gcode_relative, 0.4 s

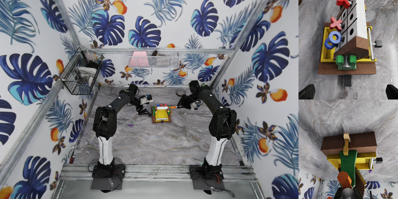R 414 -163 150, 10 53 -84, -99 12 -4, 15. L 405 68 136, 5 -72 -69, -100 -8 0, 93. Camera -137 54 907, 63 0 -78, 1 -100 0

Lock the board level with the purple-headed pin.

T1 G91 G1 X25.4 Y3.3 Z-0.8 A-0.3 B0.8 C0.1 S0.0
T2 G91 G1 X-14.1 Y29.2 Z-12.8 A15.6 B0.3 C-0.6 S30.4
